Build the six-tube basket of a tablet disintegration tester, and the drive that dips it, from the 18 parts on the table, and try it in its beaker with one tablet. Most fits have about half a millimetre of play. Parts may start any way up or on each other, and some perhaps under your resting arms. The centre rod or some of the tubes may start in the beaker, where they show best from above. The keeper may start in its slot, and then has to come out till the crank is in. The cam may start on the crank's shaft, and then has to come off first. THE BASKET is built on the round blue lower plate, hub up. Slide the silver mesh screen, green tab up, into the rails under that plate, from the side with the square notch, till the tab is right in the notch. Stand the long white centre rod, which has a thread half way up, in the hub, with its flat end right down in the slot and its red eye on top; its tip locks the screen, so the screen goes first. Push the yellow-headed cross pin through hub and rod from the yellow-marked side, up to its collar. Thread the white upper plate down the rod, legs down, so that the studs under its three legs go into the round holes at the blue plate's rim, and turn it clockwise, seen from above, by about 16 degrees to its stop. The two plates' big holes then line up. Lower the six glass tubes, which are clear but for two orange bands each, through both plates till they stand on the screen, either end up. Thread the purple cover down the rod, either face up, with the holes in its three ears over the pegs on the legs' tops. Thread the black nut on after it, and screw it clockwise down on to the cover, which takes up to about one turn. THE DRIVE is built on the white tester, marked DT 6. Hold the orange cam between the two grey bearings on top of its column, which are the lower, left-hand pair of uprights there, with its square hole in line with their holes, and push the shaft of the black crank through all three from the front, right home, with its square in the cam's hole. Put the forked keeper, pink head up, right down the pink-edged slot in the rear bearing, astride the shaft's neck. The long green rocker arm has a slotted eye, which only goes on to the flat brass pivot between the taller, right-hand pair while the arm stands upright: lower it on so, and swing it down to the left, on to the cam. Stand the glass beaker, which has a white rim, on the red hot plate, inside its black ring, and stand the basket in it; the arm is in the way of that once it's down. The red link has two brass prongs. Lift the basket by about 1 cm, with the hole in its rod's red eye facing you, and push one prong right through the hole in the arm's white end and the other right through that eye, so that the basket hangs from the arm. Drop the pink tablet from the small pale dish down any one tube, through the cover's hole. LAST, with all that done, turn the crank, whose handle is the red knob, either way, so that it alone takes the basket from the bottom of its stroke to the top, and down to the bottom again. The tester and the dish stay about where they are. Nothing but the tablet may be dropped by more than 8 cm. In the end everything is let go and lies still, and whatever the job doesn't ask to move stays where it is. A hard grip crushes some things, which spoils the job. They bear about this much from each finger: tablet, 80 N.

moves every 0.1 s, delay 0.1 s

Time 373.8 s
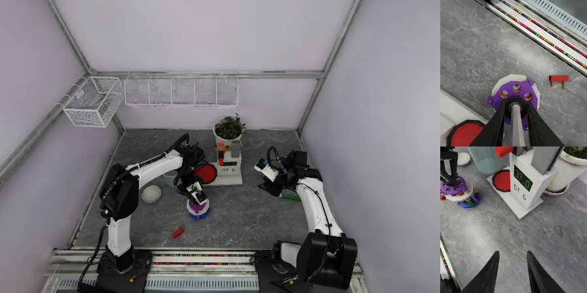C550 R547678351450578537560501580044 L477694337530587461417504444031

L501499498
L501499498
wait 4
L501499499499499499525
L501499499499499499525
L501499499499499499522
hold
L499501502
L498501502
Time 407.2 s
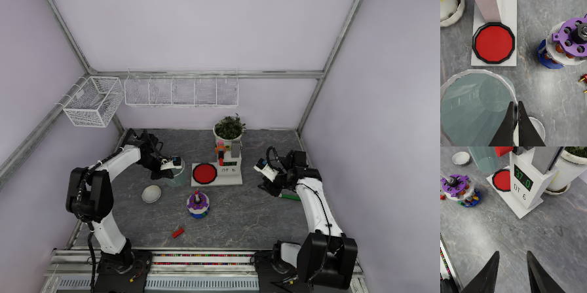C550 R544678350450579536560501580043 L444693368550587504504502400005

R446502483505509485500 L504449503
R442501486511517489500 L527457504
R444500492517524493500 L550467503
R444499498521530504500 L572478504
R443493503525532513500 L580484509500498497495
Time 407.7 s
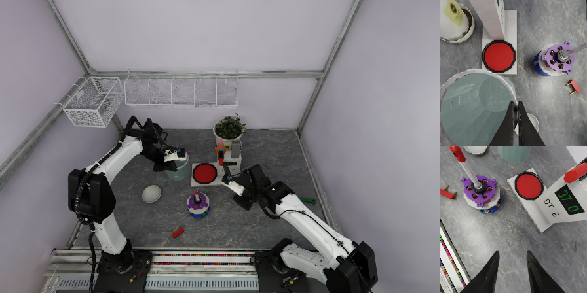C550 R513682335462583541554484582043 L458678368549587503500504400005

R440488507525533526500 L573488514500495497495
R437483508524532535500 L566488519502493497495
R442480509519529541500 L545498520504493497495
R446475508516524543500 L527508519505494497495
R458471510512520540500 L511516516505495498495
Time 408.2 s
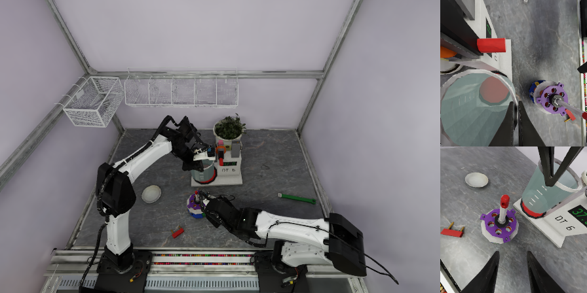C550 R489686330456561566575485564043 L483679368549587500500500400005

R467471508509516535500 L505522515505496498495
R480474509507512526500 L504515514505497498495
R490479508505509518500 L505506514506498497495
R497484507504507512500 L506497515507499496495
R499489505503505508500 L506494513507499496495
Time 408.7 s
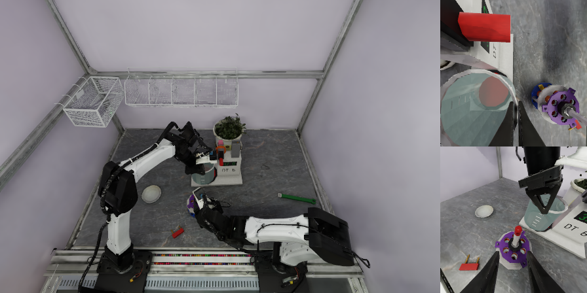C550 R481682331450545574583502556043 L482686369548588500504499400005

R500492504503504506500 L505494511506499496495
R501493503503504505500 L504495510506500497495
R501495502502503504500 L503494509505500497495
R500496501501502502500 L502494507504500498495
R500498501 L501495505503500498495
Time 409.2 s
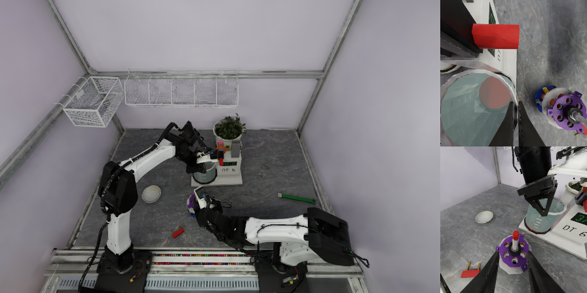C550 R481680332450541576585505553043 L484686371550587504504502400005

L500496503
L499496501
L499496500
L498496500
L498496500
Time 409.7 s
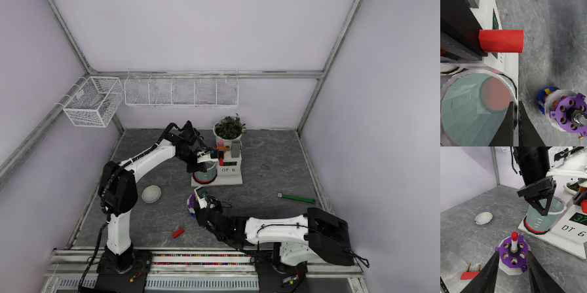C550 R481680332451541577585505552043 L484686372551586505504503400005

L499496500
L500496499
L500496498
L500496498
L500497498
L500498498
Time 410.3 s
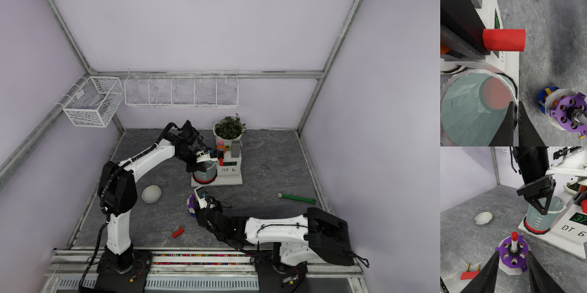C550 R481680332451541577585505552043 L484685372551586506504504400005

hold
hold
hold
hold
hold
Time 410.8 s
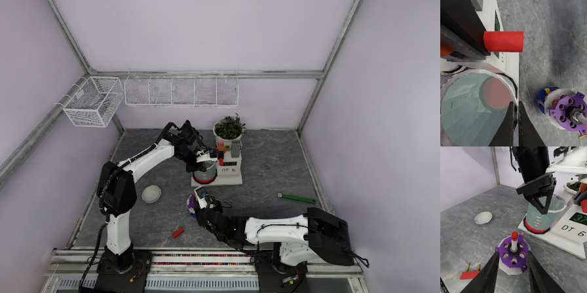C550 R481680332450541577585505553043 L483685372551586506504504400005

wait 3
L499503500
L498505501499499500495
L497506501
L498507502
L499506503
L500505505
L501502506
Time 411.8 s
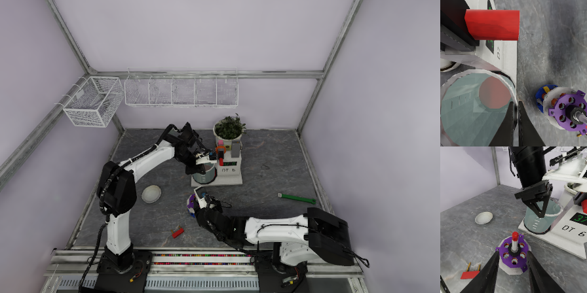C550 R481680332450541576585505553043 L482688371550587503504501400005

L501499507
L501498507
L501498506
L501498506
L501498505
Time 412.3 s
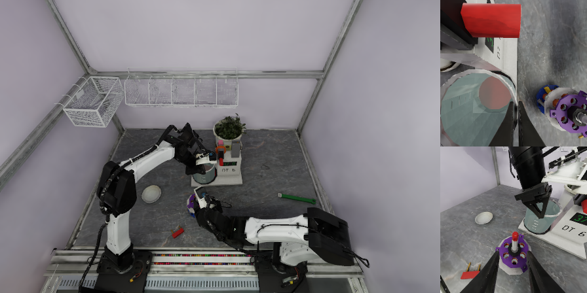C550 R481680332450541576585505553043 L482688371550587504504502400005

L501498505
L501499504
L501499502
hold
hold
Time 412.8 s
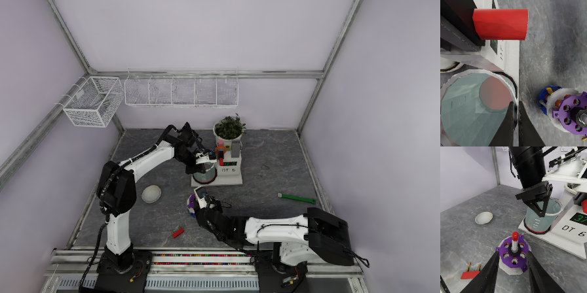C550 R481680332450541576585505553043 L483688372551586505505504400005

hold
L501500501
L501500502
L501501503
L501502503
L501503503
L501505503
L501506503
L501508503
L501510502
L500511501
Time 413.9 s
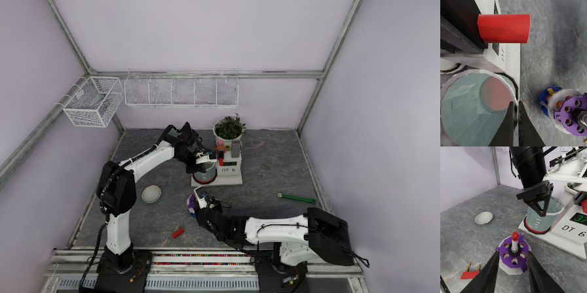C550 R481680332450541576585505553043 L483688373552585507505505400005

L500511500
L499512499
L499511499
L499511499
L499511499
L499511499
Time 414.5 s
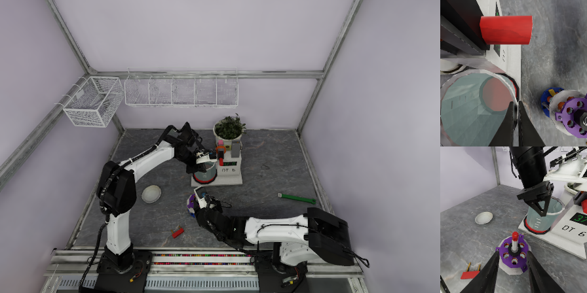C550 R481680332450541576585505553043 L483688373552585507505505400005

L499510499
L499508500
L500507500
L499506500
L499506500
L499506500
L499506500
L499505500
L500505500
L500505500
L500500500500500500495
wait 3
L501500499
L501501498
L501501497500500501495
L502501497
L501501497499501502495
L501501496
L501501496
L501501496
L501502497
L500503497
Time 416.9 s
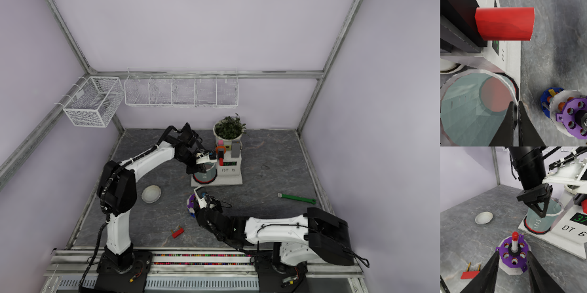C550 R481680332450541576585505553043 L483689373552585506505504400005

L500503497
L499503497
L499503497
L499503497
L499503497
L499502497
L499502497
L499502498
L499502498
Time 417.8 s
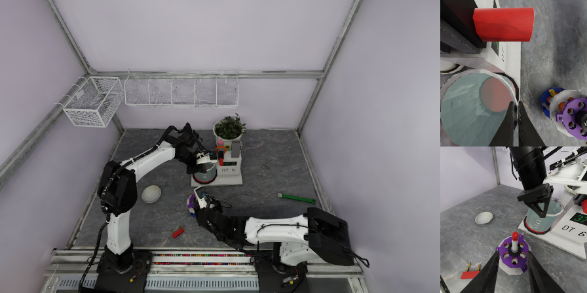C550 R481680332450541576585505553043 L483689373551586506504505400005

L499502498
L499502498
L499502498
L499502498
L499502498
L499502498
L499502498
L499502498
L499502498
L499501499
L499499499
L499498499
L499497499
L499497499
L499497499
L499497499
L498497499
L499497499
L499497499
L499497499
L498497499
L498497499
L499498499
L499498499
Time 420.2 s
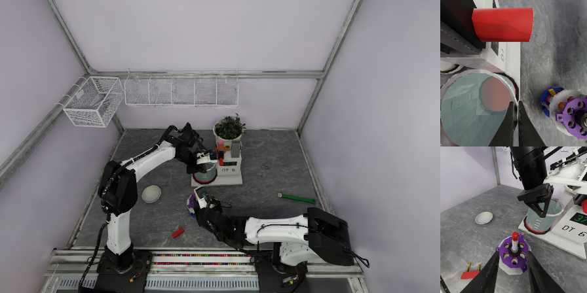C550 R481680332450541576585505553043 L483689373551586506504505400005

L499498499
L499498499
L499498500
L499498499
L499498499
L499498499
L499498500
L500498499
L500498499
L500498499
L499498499
L500498499
L500498499
hold
L502497503
L502497503
L501498503
L501499503
L501500503
L502500503
L502500502
L502500502
L501500502
L501501502
hold
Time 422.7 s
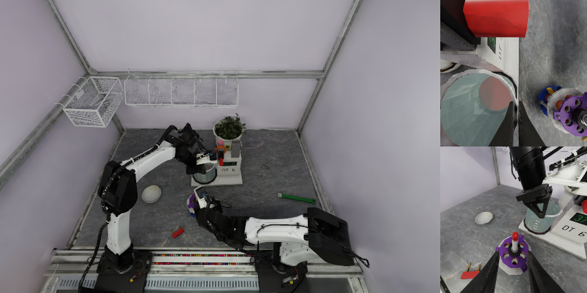C550 R481680332450541576585505553043 L483689372550586505504503400005

hold
L501498502
L501498501
L501498501
L501498501
L501498501
L501498501
L501498501
L500498501
L500498501
L501498501
hold
hold
L500498501
L500498501
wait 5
L501498501501499500514
L501499501501499500514
L500499501501499500511
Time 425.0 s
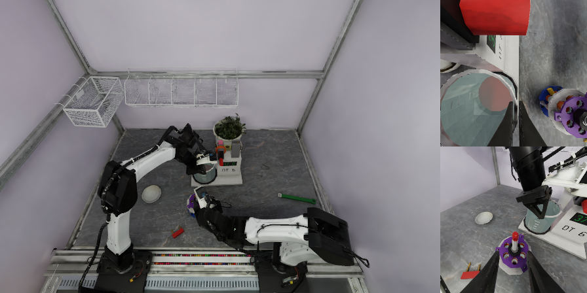C550 R481680332450541576585505553043 L483689372550586505504504400018

L500501502
L500504502
L500505501
L500505502
L500505502
L500505502
L500505501
L500505501
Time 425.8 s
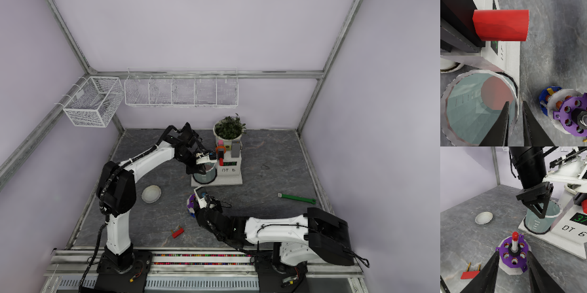C550 R481680332450541576585505553043 L483688372551586506505505400018

L500505500
L499505499
L499505499
L499505499
L500505498
L500505498
L499504499
L500503499
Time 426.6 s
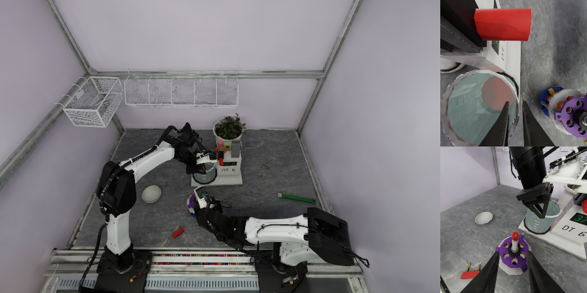C550 R481680332450541576585505553043 L483689373550586507505505400018

hold
hold
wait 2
R496506508
R493512517501499501500
R489516520
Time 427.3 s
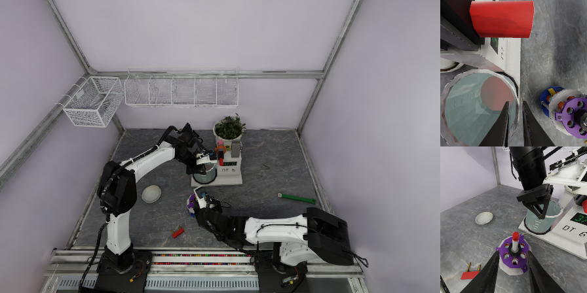C550 R480681333451541576585505552043 L483689373550586506505504400018

R489514520
R489510513501497501500
R490507511501497502500
R493502507501497502500
R495499505501498502500
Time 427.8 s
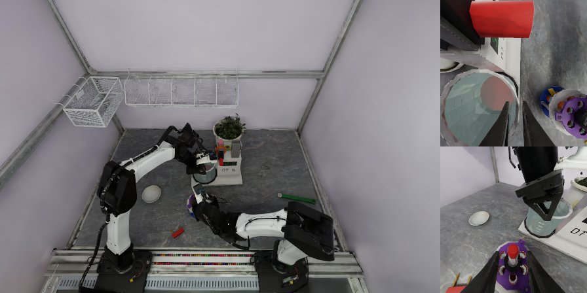C550 R477687339450542576585504553043 L483689373550586506505504400018

R497498502
R498499502
R499500502
R499501502
R500501502
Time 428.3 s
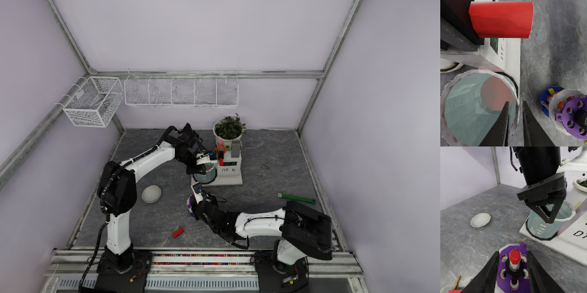C550 R476686340449540576584506554043 L483689373550586506505504400018

hold
hold
R500501500500500499460
R501501500500500499460
R501501500500500500479
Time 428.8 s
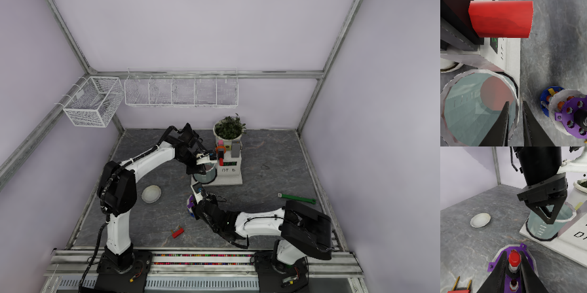C550 R476686340449540576584505554011 L483689373550586506505504400018

R500501500500500500491
R500501500500500500490
R500501500500500500490
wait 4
R501485500 L500489500
R501469500 L500478499
R502450500 L494469501499500498500
R501431500 L488464504500500496500
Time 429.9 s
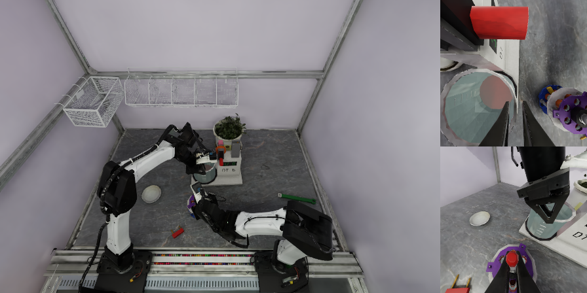C550 R477685339450545574583501555011 L483686372550587506505504400018

R500415502502501506490 L466474505497501490509
R499407503504502508490 L446483508496501485509
R503418526504510507490 L431487510498500479505
R509432549503518505490 L430486507501501474500
R513444571503525504490 L439482505507501471500
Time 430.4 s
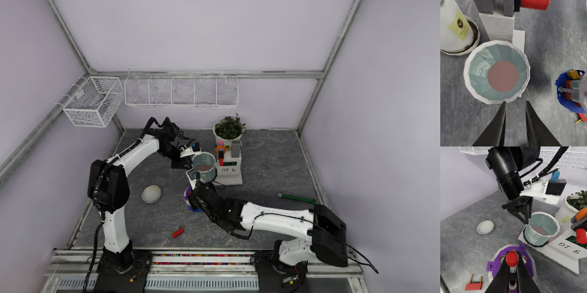C550 R475661345453544577586503551011 L460685378561579502513493401026

R515451579503529503490 L445479506511501469500
R515454578504530504490 L454478506515501471500
R515451576505530505490 L461477507518500474500
R517459569506529505490 L473479506517500479500
R524474569506530503490 L481481504515500483500
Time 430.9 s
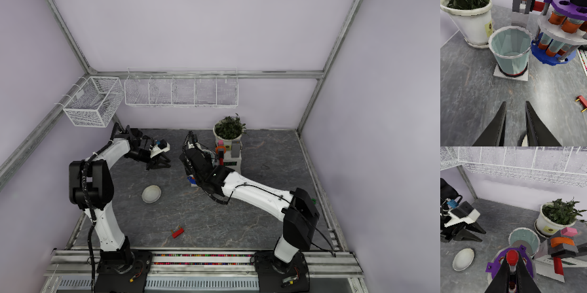C550 R475651371475546585596504526011 L439684380579560511518494402026

R526498548505524501490 L491482503513501488500
R521517525502516498490 L497484502510502491500
R516522507499509495490 L501486501508502494500
R513523501497506494490 L501487500506502495500
R512523499495505493490 L500489500505501496500
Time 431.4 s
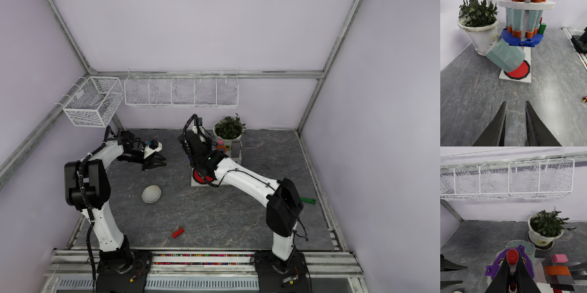C550 R478645387490536593599512506011 L436682382585550516518501402026

R511523499495504492490 L500489500505501496500
R511523499495504492490 L499491500504500497500
R511523498494504492490 L499492500503500498500
R510523498494503491490 L499494499
R509522498494502491490 L499495499
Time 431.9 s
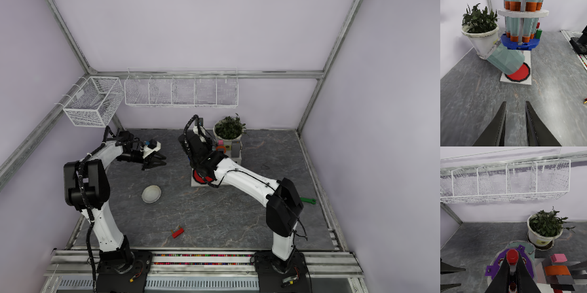C550 R479645387492535593599513504011 L436680382587546517518504402026

R507521498494501491490 L500497499
R506521497494500492490
R505521497494500492490
R504521497494499492490
R503521497493498493490
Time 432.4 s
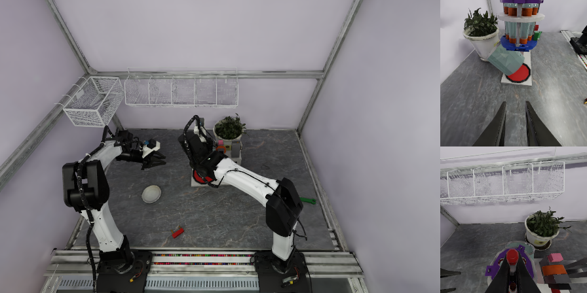C550 R480645387495534594599512501011 L436679382587546518518505402026

R502521497493498493490
R501521496493497493490
R501521496493497493490
R501521496493497493490
R501521496493497493490 L511498510499501499473
R501521496493497493490 L523496519499502498473
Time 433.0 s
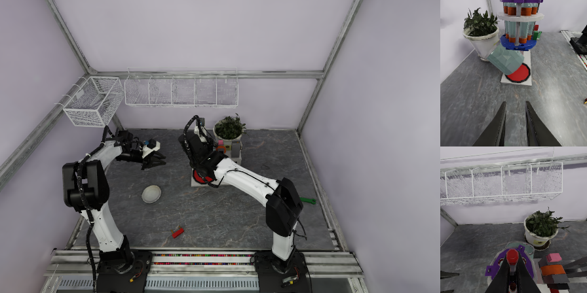C550 R481645388496534594599512500011 L436679382587546518518504402010

R501521496493497493490 L531492529500503497490
R501521496493497493490 L537493534500503495500
R500521496493497493490 L536496536499502494500
R500521496493497493490 L534497536498502494500
R500521496493497493490 L535495538499502494500
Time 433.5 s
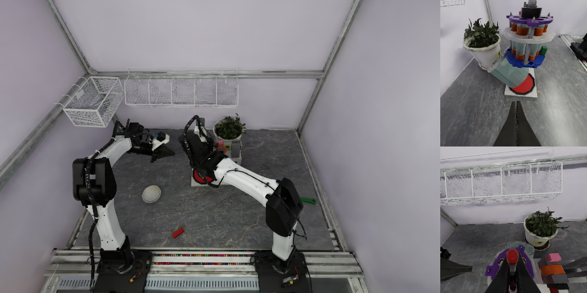C550 R481645388496534594599512500011 L447675390589543515514505401000

R500521496493497493490 L536494537499502494500
R499512497496497496490 L536495535499502494500
R498489500501498503490 L535495535499502494500
R497488499501498503490 L533496534499502494500
R498489499501498503490 L532497532499502495500
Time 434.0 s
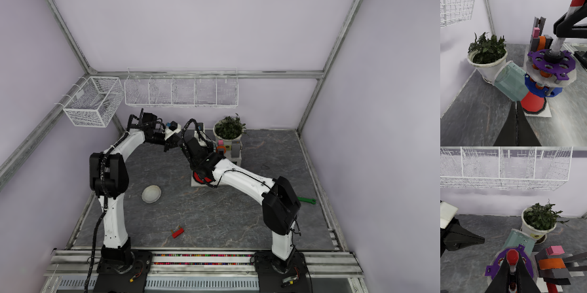C550 R482654387499542591600503500011 L462671404592537512511506401000

R498489499501498502490 L523501522498502496500
R498489499502499503490 L514504513498501497500
R499489500502499503490 L507507507
R499489500502500503490 L505508506
R499489501503500503490 L504508506
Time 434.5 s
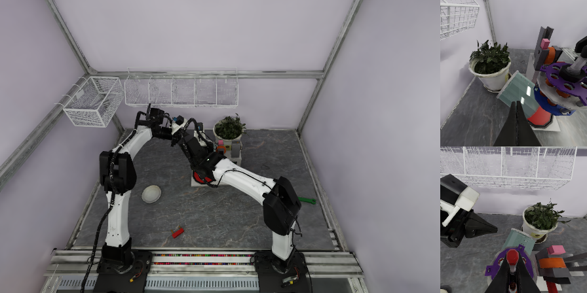C550 R481654386497543590600502503011 L467669408593534511510504401000

R500489501503501503490 L504509506
R500489501503501503490 L503508505
R500489501503501503490 L502505504
R500489502503501503490 L501500503
R500490501503501503490 L501497501
